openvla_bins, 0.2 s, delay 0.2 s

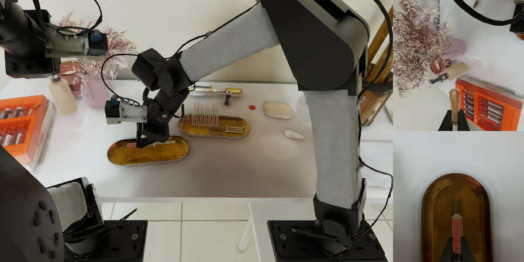R -141 30 601, -54 65 53, -15 -70 70, 9. L -270 -128 446, -15 8 98, 12 99 -7, 7. Camera 486, 4 -72 -70

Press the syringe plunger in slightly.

128 131 131 128 128 128 0 128 128 128 128 128 128 0
